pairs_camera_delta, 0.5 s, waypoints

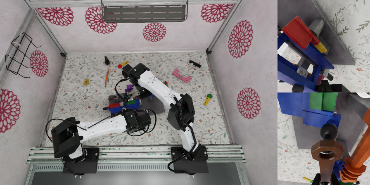R 45 11 830, 25 35 90, -30 -86 42, 11. L -85 140 831, -25 -9 96, -41 91 -2, 0. Camera 905, -2 -44 -90

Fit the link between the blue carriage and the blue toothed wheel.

R: position x=-2 y=+2 z=+5 rotation rx=+1.2 ry=+4.2 rz=-1.9 grip=-11 | L: position x=+0 y=+0 z=+0 rotation rx=+0.1 ry=+0.0 rz=-0.1 grip=+1
